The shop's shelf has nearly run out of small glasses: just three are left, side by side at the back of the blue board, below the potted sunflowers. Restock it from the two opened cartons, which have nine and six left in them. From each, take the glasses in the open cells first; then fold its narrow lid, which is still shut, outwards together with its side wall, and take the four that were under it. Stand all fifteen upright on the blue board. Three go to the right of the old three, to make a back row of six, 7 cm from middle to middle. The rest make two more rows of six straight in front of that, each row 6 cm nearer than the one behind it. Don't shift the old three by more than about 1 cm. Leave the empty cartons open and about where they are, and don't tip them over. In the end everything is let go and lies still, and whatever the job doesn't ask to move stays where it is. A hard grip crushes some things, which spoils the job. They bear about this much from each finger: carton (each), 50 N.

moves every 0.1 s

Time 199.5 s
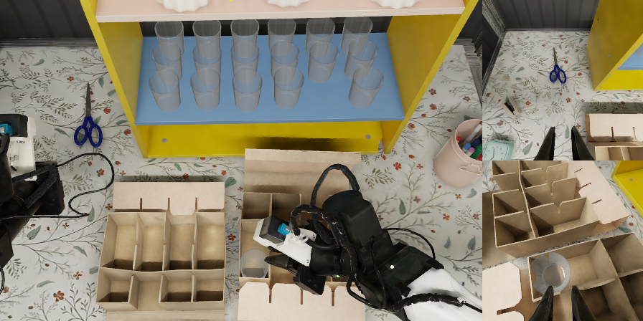C562 R509695307427565521529501596017 L421668334501563577600499500015

R484506512
R484505512502502501500
R485503513503503501500
R488502513503503501500
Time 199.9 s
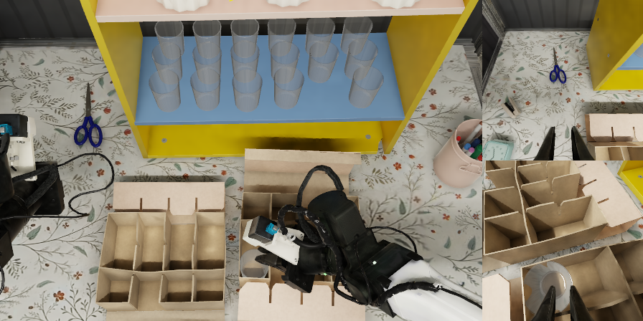C562 R505699308427565520527502596014 L421668334501563577600499500015

R490501512502503501500
R494502509
R496501507501502499500
R497499505
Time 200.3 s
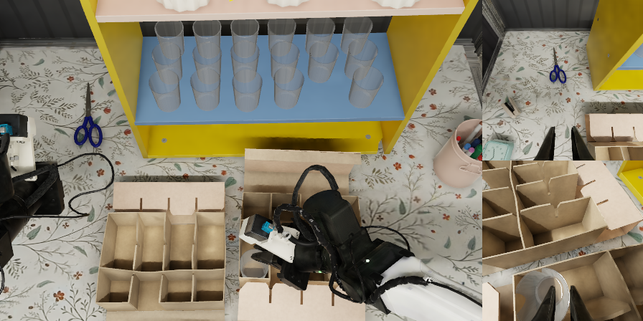C562 R503700309427565520528502596014 L421668334501563577600499500015

R498500504
R498500504
R499500505
R499500504
R499500504
R499500504
